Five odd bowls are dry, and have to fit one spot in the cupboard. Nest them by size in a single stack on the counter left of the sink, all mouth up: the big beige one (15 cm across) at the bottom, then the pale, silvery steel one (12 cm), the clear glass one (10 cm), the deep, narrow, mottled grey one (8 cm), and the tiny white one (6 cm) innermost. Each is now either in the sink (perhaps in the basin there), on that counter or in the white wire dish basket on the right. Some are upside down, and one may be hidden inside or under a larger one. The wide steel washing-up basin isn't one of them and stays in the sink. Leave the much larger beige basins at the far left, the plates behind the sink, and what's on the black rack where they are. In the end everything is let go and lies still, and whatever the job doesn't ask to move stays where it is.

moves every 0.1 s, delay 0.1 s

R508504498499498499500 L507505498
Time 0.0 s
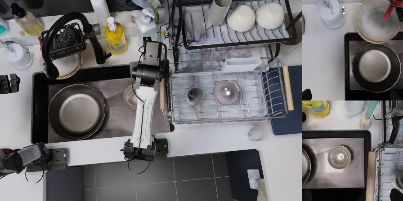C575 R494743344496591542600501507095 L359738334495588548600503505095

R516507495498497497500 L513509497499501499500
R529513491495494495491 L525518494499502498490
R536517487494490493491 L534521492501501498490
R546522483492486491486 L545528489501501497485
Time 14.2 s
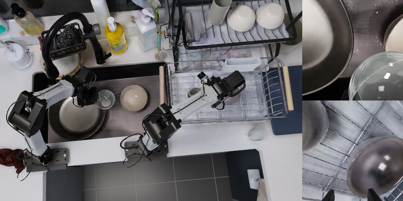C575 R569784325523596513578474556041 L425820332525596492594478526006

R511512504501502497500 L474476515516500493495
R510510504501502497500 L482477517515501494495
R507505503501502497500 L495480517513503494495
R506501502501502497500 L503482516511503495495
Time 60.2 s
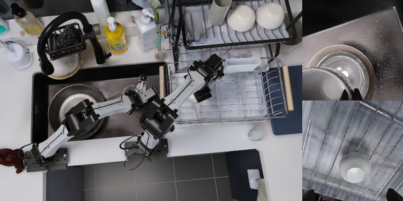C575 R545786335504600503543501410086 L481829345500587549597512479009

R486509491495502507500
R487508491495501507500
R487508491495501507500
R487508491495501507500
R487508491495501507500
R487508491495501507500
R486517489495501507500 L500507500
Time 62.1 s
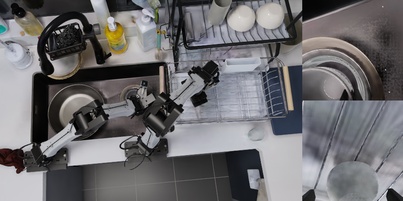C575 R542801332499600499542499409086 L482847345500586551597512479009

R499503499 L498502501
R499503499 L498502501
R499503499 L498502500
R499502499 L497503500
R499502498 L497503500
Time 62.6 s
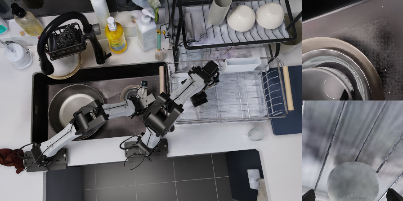C575 R542801333498600499542500409086 L482847345500586551597512479009

R499501498 L497502500
R500501498 L497502500
L497503500
R500501498 L497502500
R500501498 L497503500
R500501498 L497503500
L497502500
L497502500
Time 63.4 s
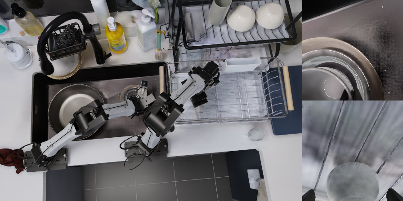C575 R542801332497600499542500409086 L482847345500586551597512479009

L497503500
L497503500
L497503500
L497502500
L497503500
L497503500
L497502500
L497503500
L497502500
R503501501 L496504500
R507502503 L495505500
R507501503500500500492 L495505499
R506498504501500499492 L495505499
R506497504501500498495 L495504500
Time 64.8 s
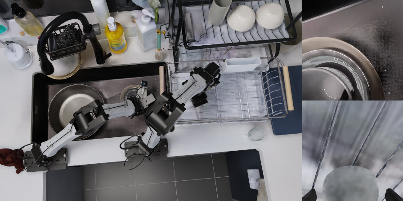C575 R542803332495600498542500409081 L482848345501586551597512479009

R506497503 L496503500
R506497503 L496503500
R506497503 L495504500
R506497503 L495503500
R505497503 L495504500
R505497503 L496503500
R503497502 L496503500
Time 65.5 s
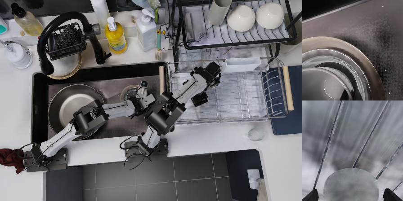C575 R543803332496600499542500409079 L482848345501586551597512479009

R502497502 L496503500
R502497501 L496503500
R502497501 L496503500
R502497501 L496503500
R502497502 L496503500
R502497502 L497503500
R501498501 L498502499
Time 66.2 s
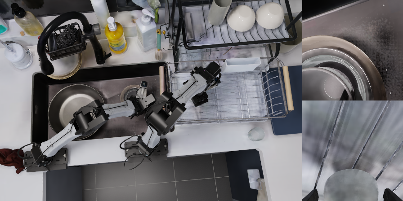C575 R544802333496600499542500409079 L482848345500586551597512479009

L498501500
hold
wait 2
R500499501500500499460 L500501499501501500514
R500499500500500499460 L500501499500501500513
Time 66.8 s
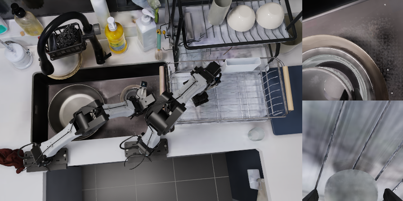C575 R544802333497600499542500409070 L481848345500586552597513479009

R500499501500500500460 L500501499500501500510
R499499501500500500460
R499499501500500500460
R499499501500500500460
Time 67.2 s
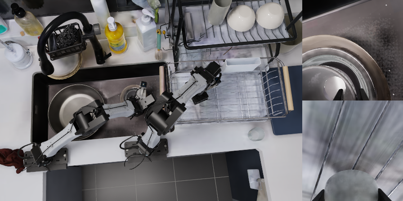C575 R544802333497600499542500409059 L481849345500585552597513479020

R499491501 L501494495
R499484500 L500489492
R499473500 L500478488
R498465499501500499490 L504465485
R496455496503500497490 L508449487
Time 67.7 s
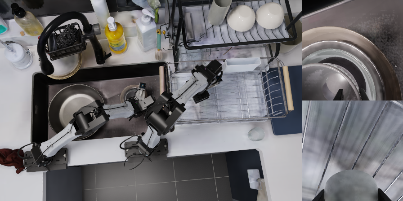C575 R545798334498600499542500409059 L479850343498586551597515479020

R495447494505500495490 L509439492501499497500
R493432492509500493490 L503429495502500495500
R493422492511500491490 L495425496503501494500
R480421491514500493490 L482423492506505489500
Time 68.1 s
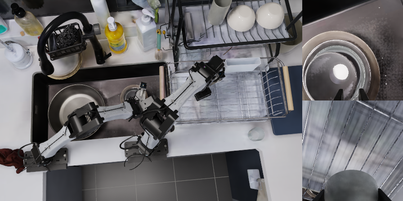C575 R545783334504600505542503409059 L480835340500585552596514478020

R467424491516500497490 L475424490509509485500
R446438492518499505490 L470427488512513479505
R432450496520499511490 L476428492514515474505
R418463500521497517490 L479428495516517470506
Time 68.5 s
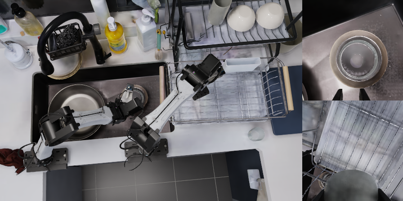C575 R538760331511597521542515411059 L465817333511582557595507471023

R412471502521496521490 L482426496517518468500
R410479500519493526490 L484424494517519467505
R410483500517491530490 L484422492518520467500
R411486500515488533490 L483422490519521468500
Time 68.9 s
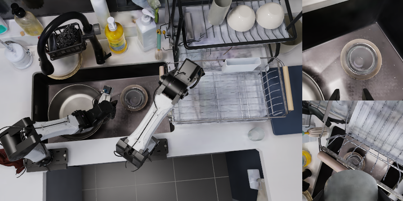C575 R513750332494591541544539419059 L451800330537568563590488459030

R411487499514486534490 L480423486519522469500
R414488498513483535490 L478424484519523470505
R417488497513482535490 L477425481519524471505
R420486498512480535490 L476426477519526473506
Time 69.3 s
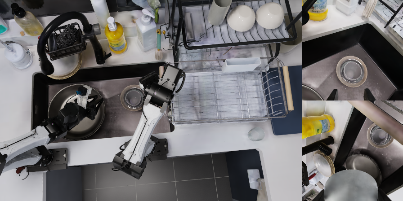C575 R488748331462579548540560431059 L437782328561544566579471446034

R421485498511479535490 L476429472519527474500
R421482499508477534490 L476433468519528476505
R422481498505476533490 L478438464518529477500
R423479498501475531490 L483443464517529480500
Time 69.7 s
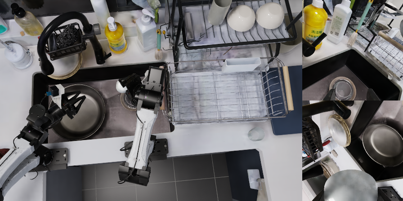C575 R464748329431561539533575443059 L423762326576514564564463432040

R425479498498475530490 L487444463516529481500
R429479498493474526490 L494449465515527484500
R433480498490473523490 L497452467515525487500
R444480497489475519490 L506460472514521491500
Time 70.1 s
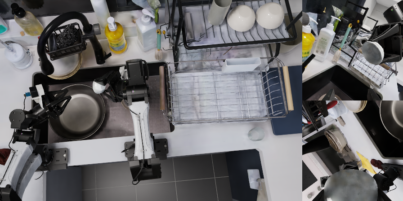C575 R441746328411544514530578445059 L415750323585491552545459421041

R453477496491477516490 L510466477513516494500
R465475495494482514490 L510474479512512497500
R473477492496485512490 L508481482510508499500
R484481491498490510490 L505486485508506501500
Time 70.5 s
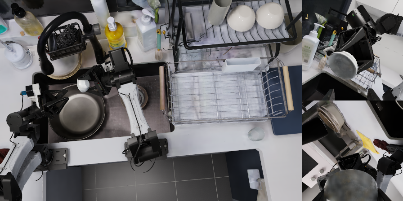C575 R428745330407535491533574442058 L416743320589482542533461414041

R491483492499493508490 L505489487506505501500
R495485493500495507490 L504491489505505501500
R496486494501496506490 L504492489505505501500
R496488493501496506490 L504492490504505501500
